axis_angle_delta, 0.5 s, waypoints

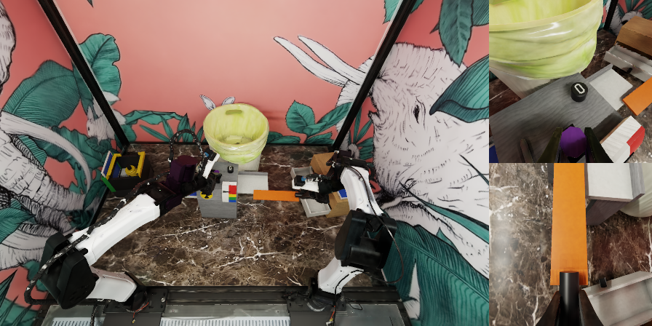R 323 -284 174, 17 54 -83, 99 -6 16, 18. L 361 46 250, 68 -54 -50, -62 -79 1, 23. Camera -122 -35 904, 63 -3 -77, -1 -100 3

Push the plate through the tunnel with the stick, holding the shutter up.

right position: -6.5 -0.8 -5.0; rotation: -0.18 -0.05 -0.98 7.8; gripper: 0.0
left position: -0.4 0.2 -0.8; rotation: 0.29 0.71 0.64 0.5; gripper: 4.2
